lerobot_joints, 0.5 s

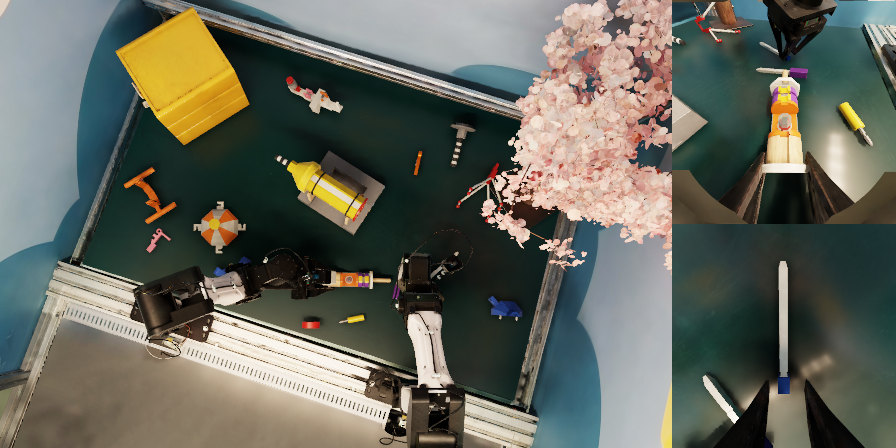R joints 17 85 42 -34 16 47, 269 -268 20, 27 -19 -94, -53 -85 2, 36. L joints -51 105 29 45 20 11, 210 -40 23, 25 -83 -51, -96 -29 0, 44. Camera 173 -67 1404, 12 4 -99, 30 -95 0
{"right_j1.pos": 17.2, "right_j2.pos": 85.3, "right_j3.pos": 41.9, "right_j4.pos": -34.4, "right_j5.pos": 15.5, "right_j6.pos": 47.5, "right_grip.pos": 39, "left_j1.pos": -50.6, "left_j2.pos": 104.8, "left_j3.pos": 28.6, "left_j4.pos": 44.8, "left_j5.pos": 19.7, "left_j6.pos": 10.7, "left_grip.pos": 48}

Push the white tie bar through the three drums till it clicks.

{"right_j1.pos": 17.2, "right_j2.pos": 86.1, "right_j3.pos": 41.8, "right_j4.pos": -33.9, "right_j5.pos": 14.4, "right_j6.pos": 47.3, "right_grip.pos": 39, "left_j1.pos": -50.6, "left_j2.pos": 104.8, "left_j3.pos": 28.6, "left_j4.pos": 44.8, "left_j5.pos": 19.7, "left_j6.pos": 10.7, "left_grip.pos": 0}
